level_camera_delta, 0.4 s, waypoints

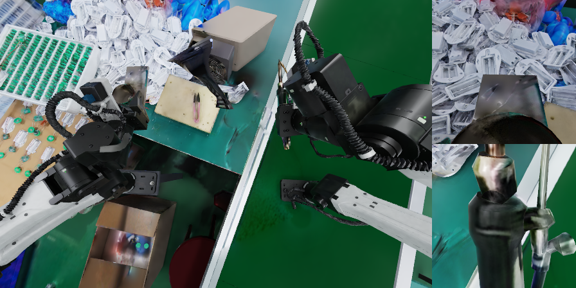R 172 391 143, -5 90 43, 99 0 12, 32. L -241 388 198, -4 24 97, 100 0 4, 56. Camera 552, -2 99 17, 100 2 0

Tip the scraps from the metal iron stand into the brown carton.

R500500500500500500468 L542504478503511501459
